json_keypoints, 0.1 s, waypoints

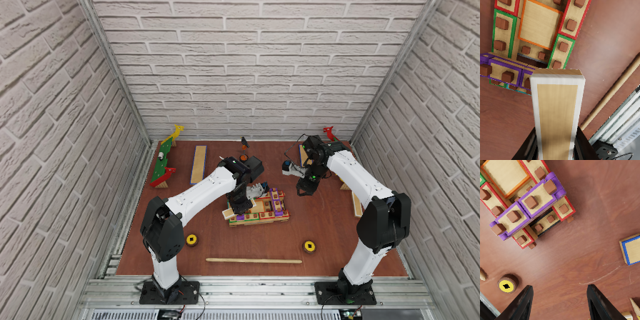R 342 -187 161, 5 16 -99, 88 -48 -3, 57. L 252 65 164, 2 -4 -100, -91 -41 -1, 31. Camera -118 65 903, 63 0 -78, 0 -100 0
{"right": {"points": [335.2, -206.5, 279.1, 308.2, -168.9, 162.0, 375.2, -205.8, 159.7]}, "left": {"points": [248.7, 69.4, 283.5, 228.4, 54.3, 163.5, 274.8, 75.0, 163.8]}}

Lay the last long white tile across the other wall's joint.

{"right": {"points": [309.5, -309.3, 288.9, 309.0, -264.3, 171.1, 347.8, -331.9, 170.8]}, "left": {"points": [274.7, -17.1, 260.5, 264.2, -17.8, 140.6, 284.1, -15.1, 140.5]}}
